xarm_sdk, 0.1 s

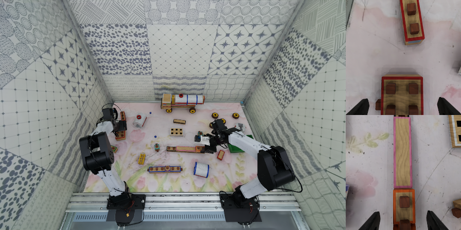R 287 -132 78, 11 52 -85, 99 -9 8, 55. L 441 431 71, 50 10 -86, 20 -98 1, 82. Camera -112 59 894, 63 -1 -78, -1 -100 0
right.set_servo_cartesian([286.5, -131.5, 78.1, 174.9, -31.6, 87.8])
right.set_gripper_position(536)
left.set_servo_cartesian([441.4, 431.0, 71.2, 179.6, -30.7, 11.6])
left.set_gripper_position(800)

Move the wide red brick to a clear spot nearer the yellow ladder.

right.set_gripper_position(538)
left.set_servo_cartesian([440.6, 435.0, 69.4, 180.1, -29.8, 11.4])
left.set_gripper_position(797)
